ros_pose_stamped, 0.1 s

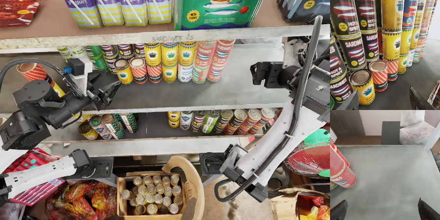R 191 -355 428, 83 1 -55, 0 -100 -3, 92. L 179 116 424, 72 -69 -9, -69 -72 -1, 64. Camera -165 -45 839, 48 1 -88, -3 -100 -2
right_pose: {position: {x: 0.1908, y: -0.3550, z: 0.4285}, orientation: {x: -0.882, y: 0.007, z: -0.472, w: 0.011}}
right_gripper: {position: 0.0918}
left_pose: {position: {x: 0.1790, y: 0.1160, z: 0.4244}, orientation: {x: 0.682, y: -0.281, z: 0.628, w: 0.248}}
left_gripper: {position: 0.0639}

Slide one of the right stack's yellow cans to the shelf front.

left_pose: {position: {x: 0.1881, y: 0.0949, z: 0.4445}, orientation: {x: 0.675, y: -0.252, z: 0.648, w: 0.245}}
left_gripper: {position: 0.0641}
